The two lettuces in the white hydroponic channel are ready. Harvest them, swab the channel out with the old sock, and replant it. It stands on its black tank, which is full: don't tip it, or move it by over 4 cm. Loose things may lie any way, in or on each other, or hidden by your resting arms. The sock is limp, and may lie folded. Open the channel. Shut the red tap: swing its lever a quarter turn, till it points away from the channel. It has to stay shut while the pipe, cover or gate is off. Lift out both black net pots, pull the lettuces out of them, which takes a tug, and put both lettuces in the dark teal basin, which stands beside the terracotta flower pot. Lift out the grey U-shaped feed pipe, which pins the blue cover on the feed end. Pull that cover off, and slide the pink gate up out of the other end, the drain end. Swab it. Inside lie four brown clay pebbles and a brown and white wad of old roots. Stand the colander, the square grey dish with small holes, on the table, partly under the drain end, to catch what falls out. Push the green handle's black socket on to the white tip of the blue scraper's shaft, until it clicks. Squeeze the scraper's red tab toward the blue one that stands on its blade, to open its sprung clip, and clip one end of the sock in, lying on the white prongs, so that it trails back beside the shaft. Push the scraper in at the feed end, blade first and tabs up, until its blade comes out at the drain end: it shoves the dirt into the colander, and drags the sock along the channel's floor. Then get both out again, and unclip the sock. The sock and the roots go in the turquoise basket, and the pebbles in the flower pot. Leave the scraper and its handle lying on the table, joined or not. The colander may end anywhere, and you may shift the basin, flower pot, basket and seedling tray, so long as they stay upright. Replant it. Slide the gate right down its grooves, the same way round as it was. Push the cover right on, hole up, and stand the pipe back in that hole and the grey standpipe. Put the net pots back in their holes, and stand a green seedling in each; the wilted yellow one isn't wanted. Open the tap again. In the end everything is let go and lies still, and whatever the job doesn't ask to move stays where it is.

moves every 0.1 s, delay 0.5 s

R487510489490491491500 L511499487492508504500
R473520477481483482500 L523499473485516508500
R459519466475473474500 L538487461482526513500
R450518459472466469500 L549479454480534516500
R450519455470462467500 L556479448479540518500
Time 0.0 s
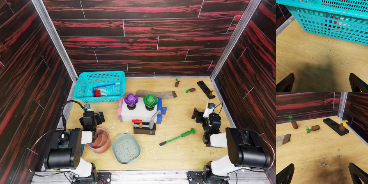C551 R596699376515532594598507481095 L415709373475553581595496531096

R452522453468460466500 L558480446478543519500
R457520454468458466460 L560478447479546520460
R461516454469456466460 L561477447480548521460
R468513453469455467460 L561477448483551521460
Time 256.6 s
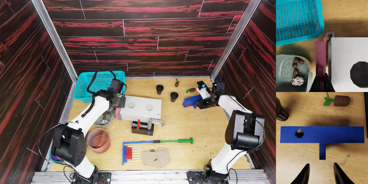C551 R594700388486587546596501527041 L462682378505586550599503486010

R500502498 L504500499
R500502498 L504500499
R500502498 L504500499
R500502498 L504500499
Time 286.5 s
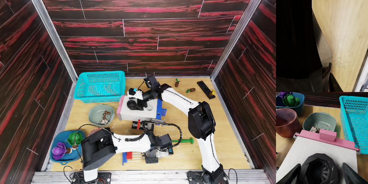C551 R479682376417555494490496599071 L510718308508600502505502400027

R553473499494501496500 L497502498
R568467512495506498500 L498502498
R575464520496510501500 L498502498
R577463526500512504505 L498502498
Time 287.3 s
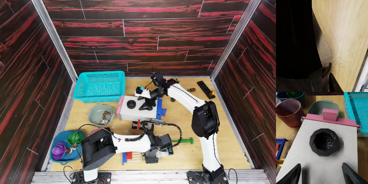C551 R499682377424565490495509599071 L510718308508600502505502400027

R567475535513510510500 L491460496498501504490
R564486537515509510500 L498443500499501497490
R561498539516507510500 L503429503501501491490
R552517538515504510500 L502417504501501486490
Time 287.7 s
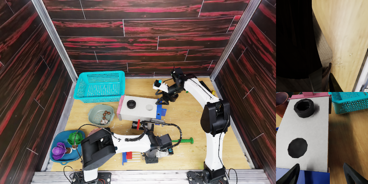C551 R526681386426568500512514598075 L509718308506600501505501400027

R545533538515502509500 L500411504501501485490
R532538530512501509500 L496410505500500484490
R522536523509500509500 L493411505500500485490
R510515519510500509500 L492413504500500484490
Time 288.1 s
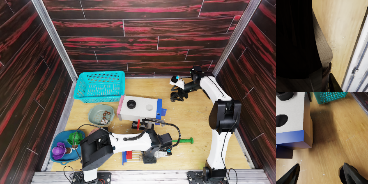C551 R550682396427567514526508596075 L505709306500600497504497400027

R504498517510499508500 L492412504501501484490
R500485514511500508500 L496419506503500483490
R500481514510500508500 L499425508504500483490
R500482514510500508500 L499448505504500487490
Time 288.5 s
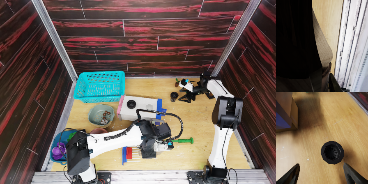C551 R562697401427565518530507595075 L505688307511599498503497400027

R500482513509500508500 L498466503503500490490
R500483511508500507500 L498480501502501493490
R499486509506500506500 L499481501502500493490
R498489506504500504500 L501481502503500493490
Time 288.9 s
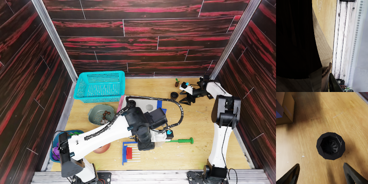C551 R564703403426565518529506596075 L505664309525597499504498400027

R498492504503500503500 L502481503503500492490
R499496501 L502481503503500492490
R499498500 L502484502503500493490
L503490501502500496490
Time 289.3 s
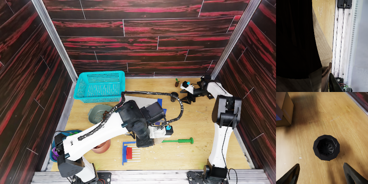C551 R564701404424561521529503596075 L504660309527596499504497400027

L503497501
L504502502
L503503501
L503503501
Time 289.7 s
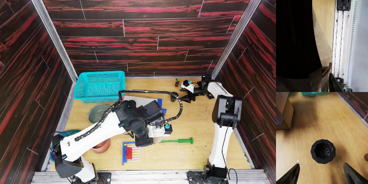C551 R564699406421557523528500596075 L503656310532595500504499400027

L502503501
L502503501
L501503501
L501502500
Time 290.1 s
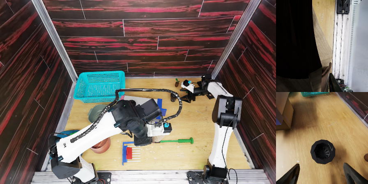C551 R564699406421557523528500596075 L504654310534594501504500400027

hold
hold
hold
hold
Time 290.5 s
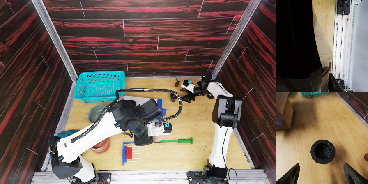C551 R564699406421557523529501596075 L504655310533594501504500400027

hold
hold
hold
hold
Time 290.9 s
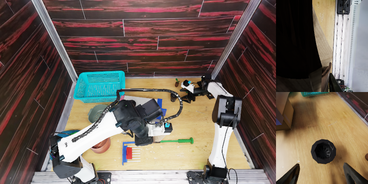C551 R564699406421557523529501596075 L504655310533594501504500400027

R492505507501501499500 L486502513503501502490
R484512515502502499500 L473503526506501503490
R479518516 L455504544509500505490
R473521515501500499500 L441505552511498507490
R477522510 L434503555512498507490
R484522506498499500500 L433504555512498508490
R493522503497500500500 L434505555511498509490
R497521502496500500500 L436506556511498509490
R498522502496500500500 L438506557511498508490
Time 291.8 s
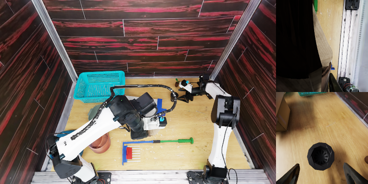C551 R559701408422558525530499595075 L495656323531595508508505401027

R498522501496500500500 L440508559511498508490
R498522501496500500500 L444512561510497508490
R498521501497500500500 L448514563510497508490
R498519501497500500500 L452515564510497507490
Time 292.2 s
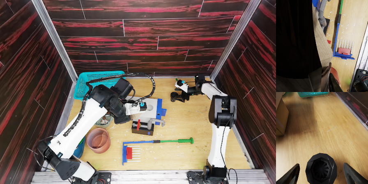C551 R555701410422557526529497596075 L474656342523595521518517403027

R498512500 L454514564511497507490
R499504500 L454513565512496507490
L455512564512496506490
L454512565511496506490
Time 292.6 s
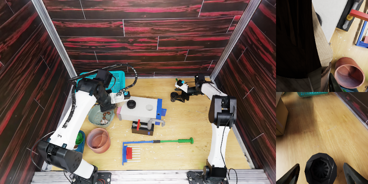C551 R555702410422557525530498595075 L456659358516594529524525406026

L453512565511495506490
L453513564510495507490
L453514562510495507490
L453514560509494506490
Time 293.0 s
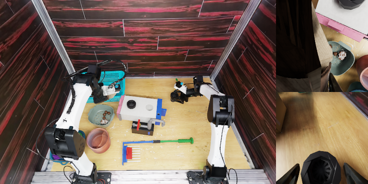C551 R555706410422558524530500596075 L439666379507593537528534410026

L453515559508494506490
L458513552507494505490
L464512544506495505490
L477506526504497503490
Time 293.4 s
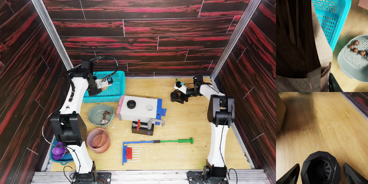C551 R555706410422558524530500596075 L424672399500590544532542415026

L487501513503499502490
L493498504
L495496502
L495497502
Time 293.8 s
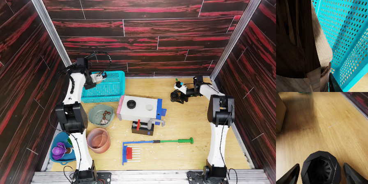C551 R555707410422558524530500596075 L413678415494587549535548420026

L495497502
L495497501
L496498501
L498498500
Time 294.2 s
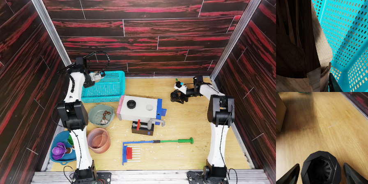C551 R555707410422558524530500596075 L409679419492586551535550421026

hold
hold
hold
R500499500500500500460 L500511504499499500490
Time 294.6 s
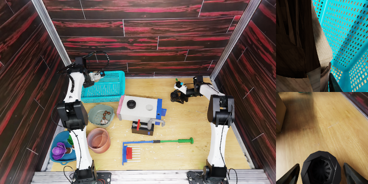C551 R555707410422558524530500596076 L408679420492585552535551421026

R500499500500500500460 L499523508498499500490
R500499500500500500460 L499542512495500499490
R500499500500500500460 L499561514491500499490
R500499500500500500460 L499573514489500498490
R500499500500500500460 L499572514489500498490
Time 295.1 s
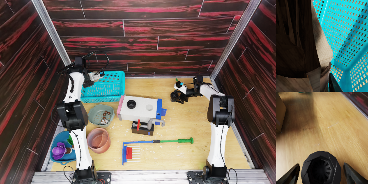C551 R555707410422558524530500596059 L408679420491585552535552422026

L500557514492500499490
L500545514495500499490
R500492498499500500490 L501528507496500499490
R499484495497500501490 L502517501497500499490
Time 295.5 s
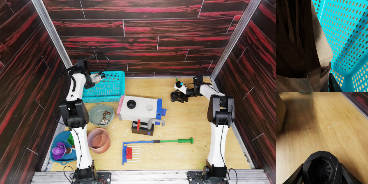C551 R555707410422558524530501596057 L407689423491587548535548420026

R496467491496499501490 L502509498497500499540
R492451488496499501490 L503507497497500499540
R484431485499497500490 L503507497497500499540
R475416482501495500490 L503509495496500499522
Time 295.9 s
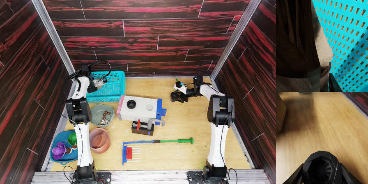C551 R555707410422558524530501596057 L406707428492590542536542416026

R466411476502493500490 L503511495496500499517
R461414471502492500490 L503510495497500499507
R455427464501491500490 L502506497
R452437461501491500490 L502503498
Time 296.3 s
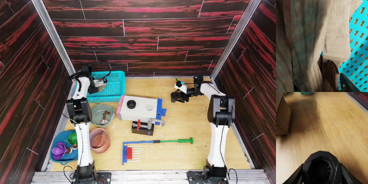C551 R554700406422559519529508595057 L406707429492590543535543417068

R446451456502489500490 L502503498
R442461455504488500490 L502503498
R441475453504486501490
R441488452504486501490 L501498501
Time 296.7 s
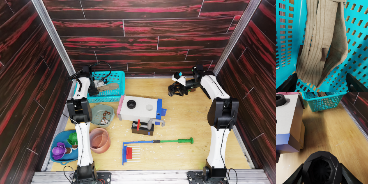C551 R544678402420558516522503598057 L406710428492591540536540416085

R450502460503488501490 L500496502
R458508467504490501490 L500495502
R474510481504494501490 L500483499503500500500
R487509490504497501490 L502470496505500501500
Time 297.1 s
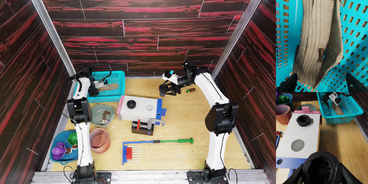C551 R526664388419558505507502600057 L406711427493592539536539415085

R495501499505499501490 L502450490507500501500
R498494502505500501490 L502428490510500501500
R498488503506500502490 L501415491513500502500
R498488503506500502490 L503417488513500502500
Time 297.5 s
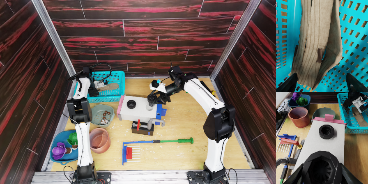C551 R508668371419558489491505599057 L406712427493592538536538415085

R498488502505500502490 L503434485509500501500
R498488502505500501490 L503447486507500501500
R499490501504500501490 L501467491504500500500
R499492501503500501490 L501482493
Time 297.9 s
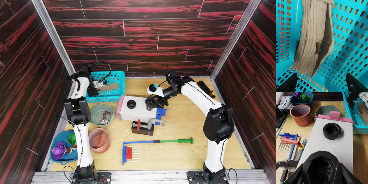C551 R507671370420559488490506599057 L407703424492591541536541416085

R498495501 L501490494
R498498501 L502491495
L502491496
L501490496
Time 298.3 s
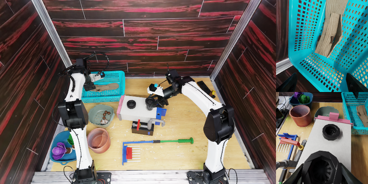C551 R507670370419558490490503599057 L407681421490585552535552422085

L501489497
L501490498
L501492499
L501495500
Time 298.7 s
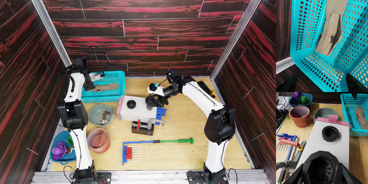C551 R507669370419558491490501599057 L407681420490585551535551422085

hold
hold
hold
R500503501501500500490 L504501485497488494500
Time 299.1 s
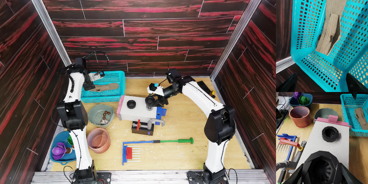C551 R507668370419558491490501599057 L408679419491585552535551422085

R500505502 L509502468495476487500
R500510503502500501490 L515505448493465482500
R501515502 L520505438492458480500
R502523501 L523512437494453480500
R502526501500500500490 L524519439496449480500
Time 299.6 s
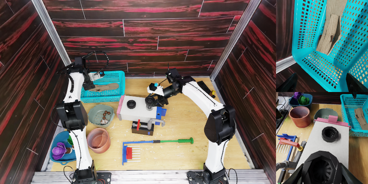C551 R507668371419558491490501599057 L408679419491585552536551422085

R502530501 L524531441498447480460
R501535501 L524535447502445481460
R502542499498500499490 L524538453505445482464
R502548498495500497490 L524538457507445482485
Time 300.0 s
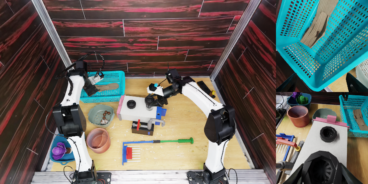C551 R507670372418557493490499599057 L414679403492590543566537434085

R501547499494501495490 L521536462507453486492
R500546499493501493490 L519534465505462489500
R500546499493501492515 L509521482504475495500
R500546498494500492515 L501511496504484498500
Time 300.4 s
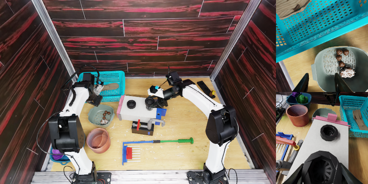C551 R507672371417555494490496599057 L424689380494594532595516472043

R500546498494500492514 L495503507504490501500
R502536498494500494500 L494503506502494503500
R503519500496501497500 L493504503501497504500
R502506500 L493505502500498504500
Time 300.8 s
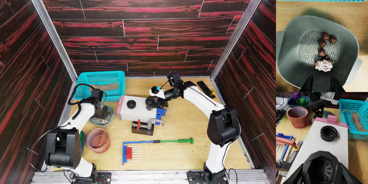C551 R507672371415552494490495599057 L435701362496595530599500514031

R502506500 L493505501500499504500
R502506500 L496505499
R503506500 L497505498
R503506500 L499504499
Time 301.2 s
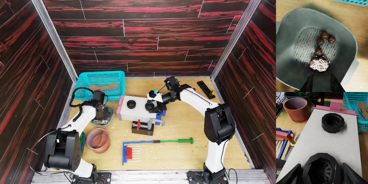C551 R507682371418556492490500600071 L435701363495594533598497522031

R514498496497499497500 L500504499
R526489491495499496500 L501503499
R541477498497501494500 L500503499
R553466508499504493500
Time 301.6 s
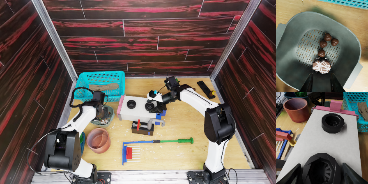C551 R507682371418556492490500600071 L434701364492594534597500523031

R564462524505508489500
R569465533509510485500
R574483539512509478500
R576500543514508472500
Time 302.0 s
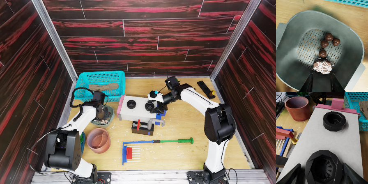C551 R510682370419558491489501599071 L433702364491594534597501523031

R575518545516503465475
R573527546518500461475
R569533547518496456486
R569535549519495454500
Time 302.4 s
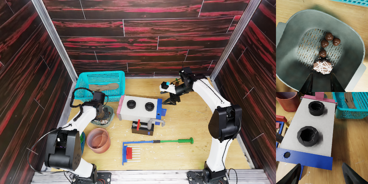C551 R533671384428569508502491600071 L433702364491594533597501523031

R569534553518493451500
R570533555516493450500
R572530555513494449500
R572526555511495448500
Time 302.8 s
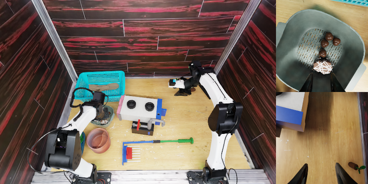C551 R554681399458588522499475597047 L433702364491594533597501523031

R561519548508496457500
R549514541506498466500
R532500528505499479500
R520490517505500488500
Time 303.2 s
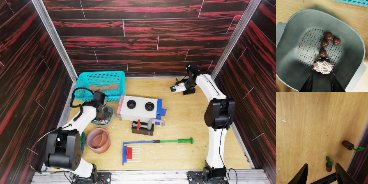C551 R573697413501595532477469592047 L433702364491594533597501523031

R512483509505500494500
R508482507505500497500
R506483506504500498500
R505484504503500499500
